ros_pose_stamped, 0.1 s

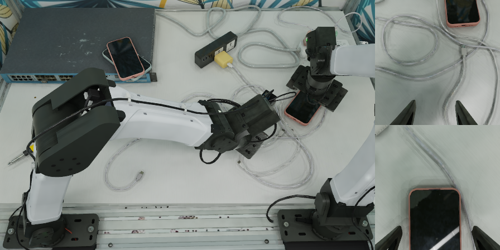R 356 -364 31, 31 -29 -90, -66 -75 2, 92. L 216 -154 62, 46 -41 -79, -69 -72 -2, 50. Camera -141 2 714, 51 -1 -86, -2 -100 -1
right_pose: {position: {x: 0.3555, y: -0.3644, z: 0.0311}, orientation: {x: 0.915, y: -0.340, z: 0.202, w: 0.085}}
right_gripper: {position: 0.0920}
left_pose: {position: {x: 0.2159, y: -0.1541, z: 0.0619}, orientation: {x: 0.877, y: -0.356, z: 0.305, w: 0.110}}
left_gripper: {position: 0.0501}

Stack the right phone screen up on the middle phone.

right_pose: {position: {x: 0.3582, y: -0.3613, z: 0.0432}, orientation: {x: 0.888, y: -0.344, z: 0.287, w: 0.103}}
right_gripper: {position: 0.0929}
left_pose: {position: {x: 0.2279, y: -0.1257, z: 0.0875}, orientation: {x: 0.867, y: -0.358, z: 0.324, w: 0.127}}
left_gripper: {position: 0.0503}
